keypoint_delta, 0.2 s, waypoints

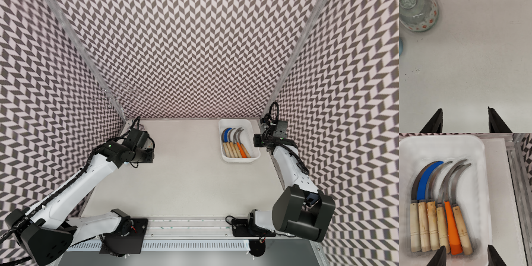R 325 598 438, 1 74 67, 100 -2 0, 39. L -270 595 329, 0 89 45, 100 1 -1, 46. Camera 798, -1 78 63, 100 1 0

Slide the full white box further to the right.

R497496496495496504504497503 L500500500505500500496500500
